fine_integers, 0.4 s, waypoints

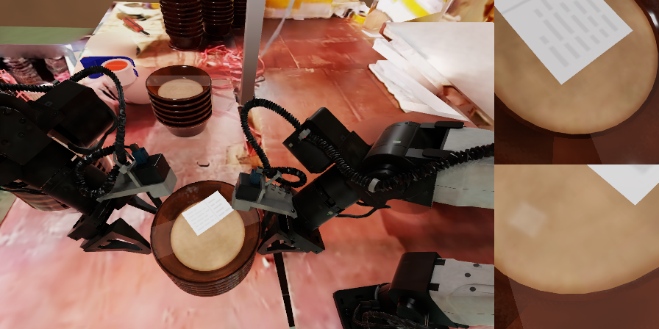R 112 -84 95, -14 62 -77, 95 -14 -28, 27. L 141 90 124, -28 -64 -72, -96 15 23, 65. Camera -15 -14 465, 62 -14 -78, -13 -99 7
11192,-8384,9454,-19645,-15423,-3861,2653,14126,8964,12400,16468,-17588,3852,6464

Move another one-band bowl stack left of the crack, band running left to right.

11756,-7220,10063,-19448,-15361,-4871,2624,14959,8563,12779,15844,-17895,4016,6392
